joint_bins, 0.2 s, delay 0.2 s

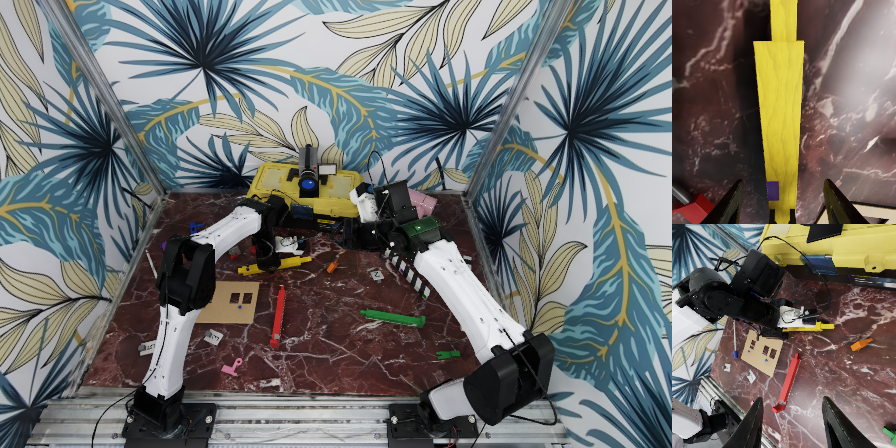R joints 23 83 83 -45 -26 24, 333 -84 287, 40 65 -65, 31 -76 -58, 40. L joints -23 135 112 -67 0 53, 418 123 30, -1 0 -100, -98 -22 0, 56. Camera -109 -63 898, 62 -1 -79, 0 -100 2

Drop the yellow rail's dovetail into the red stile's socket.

128 128 128 128 128 128 112 128 129 125 131 128 128 158
